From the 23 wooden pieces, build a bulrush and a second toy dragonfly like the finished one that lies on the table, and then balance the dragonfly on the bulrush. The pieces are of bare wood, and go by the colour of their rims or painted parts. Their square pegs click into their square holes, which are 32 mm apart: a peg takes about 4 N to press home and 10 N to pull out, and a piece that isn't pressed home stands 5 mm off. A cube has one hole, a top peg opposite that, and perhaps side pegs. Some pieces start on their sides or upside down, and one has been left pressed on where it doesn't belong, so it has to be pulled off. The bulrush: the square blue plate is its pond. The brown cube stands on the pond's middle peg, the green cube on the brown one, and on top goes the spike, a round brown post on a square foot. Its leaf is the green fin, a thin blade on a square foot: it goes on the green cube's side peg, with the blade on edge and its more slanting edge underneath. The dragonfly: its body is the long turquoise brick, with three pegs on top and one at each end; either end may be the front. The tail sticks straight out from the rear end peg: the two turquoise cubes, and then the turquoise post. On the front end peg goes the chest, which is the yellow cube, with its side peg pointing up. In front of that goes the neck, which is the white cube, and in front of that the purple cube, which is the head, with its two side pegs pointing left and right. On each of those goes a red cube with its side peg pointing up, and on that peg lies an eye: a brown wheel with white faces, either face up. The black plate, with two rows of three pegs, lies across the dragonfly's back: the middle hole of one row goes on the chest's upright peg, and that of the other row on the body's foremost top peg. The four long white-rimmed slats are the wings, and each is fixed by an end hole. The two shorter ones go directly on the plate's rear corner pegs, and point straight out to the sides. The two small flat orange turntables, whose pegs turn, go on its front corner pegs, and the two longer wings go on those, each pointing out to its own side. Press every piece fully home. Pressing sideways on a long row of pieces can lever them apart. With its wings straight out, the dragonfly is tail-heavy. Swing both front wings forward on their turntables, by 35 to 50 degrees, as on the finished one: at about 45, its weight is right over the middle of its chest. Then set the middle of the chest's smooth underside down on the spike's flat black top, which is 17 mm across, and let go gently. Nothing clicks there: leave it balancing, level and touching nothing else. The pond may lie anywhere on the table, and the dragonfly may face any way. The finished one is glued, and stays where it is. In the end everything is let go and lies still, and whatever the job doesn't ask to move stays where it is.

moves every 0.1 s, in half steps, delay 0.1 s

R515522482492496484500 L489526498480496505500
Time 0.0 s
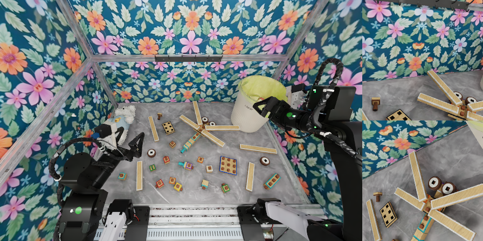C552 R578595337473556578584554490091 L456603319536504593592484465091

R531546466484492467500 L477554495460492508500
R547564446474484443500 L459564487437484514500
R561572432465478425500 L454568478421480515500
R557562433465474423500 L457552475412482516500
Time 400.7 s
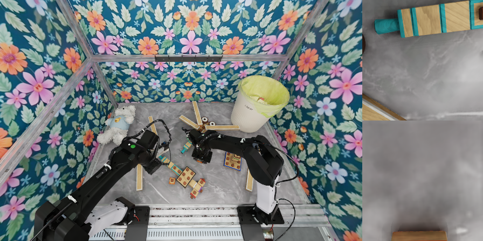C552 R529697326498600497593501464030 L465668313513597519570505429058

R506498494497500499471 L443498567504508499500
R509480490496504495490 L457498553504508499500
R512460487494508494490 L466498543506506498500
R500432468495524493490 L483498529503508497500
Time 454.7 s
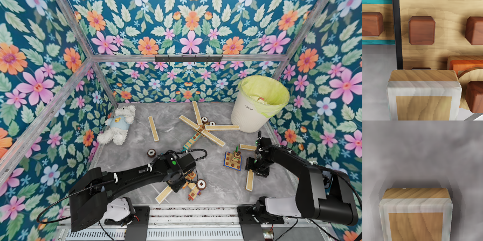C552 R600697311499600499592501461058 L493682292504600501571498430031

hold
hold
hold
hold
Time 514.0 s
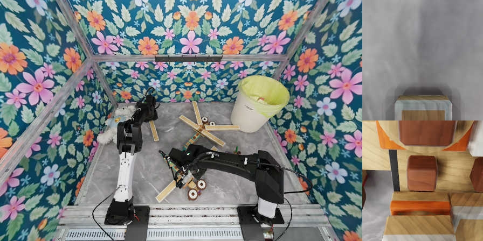C552 R521680308519596519428501569037 L443699408486591539594500535031

R498494501
R498496501
hold
hold
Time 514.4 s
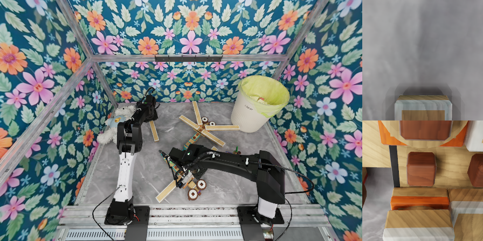C552 R520680308519596519428500569037 L443699408486591539594500535031

hold
R501500502500500500464
R501500502500500500464
R500500500500500500471
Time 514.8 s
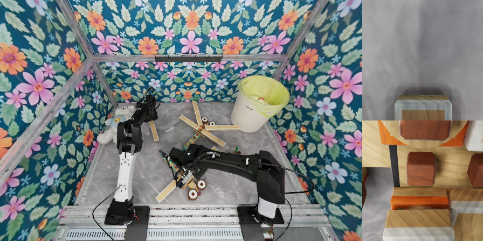C552 R520680308519596519428500569031 L443699408486591539594500535031

R500500500500500500471
R500500500500500500471
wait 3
R502500499500502500490
R503500497500512500490
R506500494500522500490
R509500490502542499490
R512500487502558499490
R512502485502574499490
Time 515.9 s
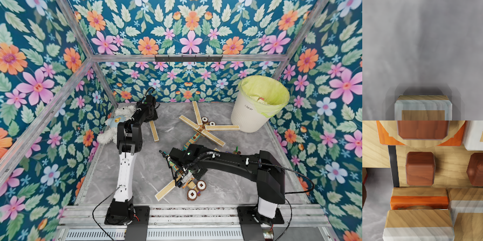C552 R521680307520596518432500574031 L443699408486591539594500535031

R510506486502582499490
R507510485502584499490
R505510485502584499490
R504508488502574499490
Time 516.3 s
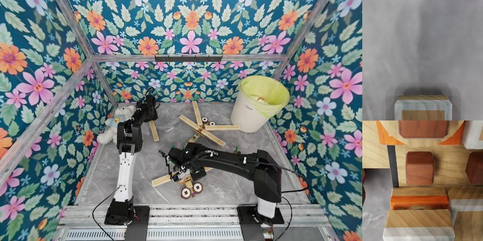C552 R522679305524597510464499593031 L443699408486591539594500535031

R501506491501564497490
R502506495501548497490
R501506496501536497490
R501508497499524498490
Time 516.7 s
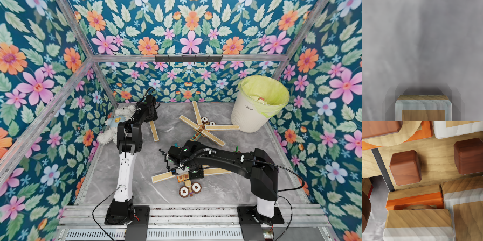C552 R522679304525597504491498600031 L443699408486591539594500535031

R502508499499516496490
R500508500499512496490
R500506500501508496490
R500508500501506496490
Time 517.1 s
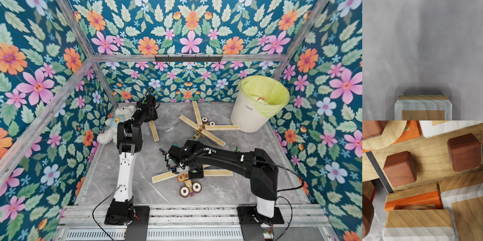C552 R523679304525597503497498600031 L443699408486591539594500535031

R501506502
R501504502
hold
hold
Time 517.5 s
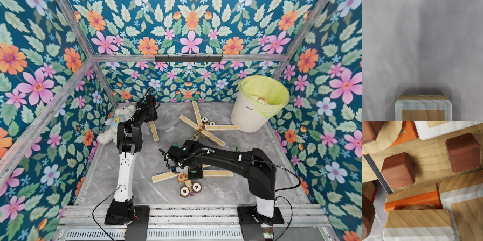C552 R522679303527596502500498600031 L443699408486591539594500535031

hold
hold
R501502496500514500490
R502502493500526500490
R500502487502546499490
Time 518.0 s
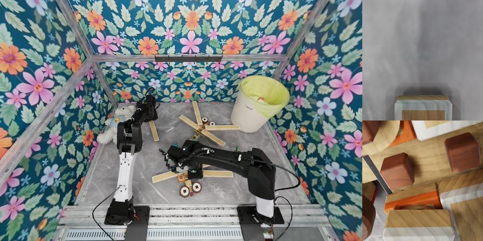C552 R522679303527596502501498600031 L443699408486591539594500535031

R499502485502558499490
R499502485502560499490
R498502488500558500490
R499502492500546500490
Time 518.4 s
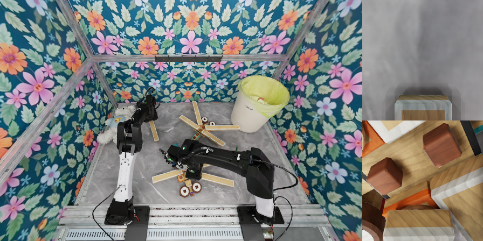C552 R522679302527596496527497596031 L443699408486591539594500535031

R501502496502534499490
R499502498502522499490
R500502500502512499490
R503502501502506499490
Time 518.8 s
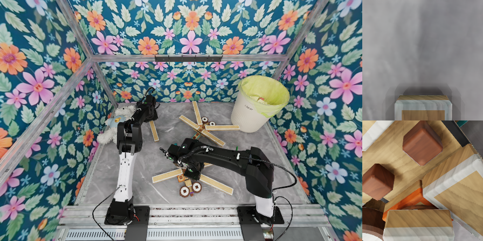C552 R522679301526596491542497591031 L443699408486591539594500535031

hold
R503502501
R503502503
R503502503
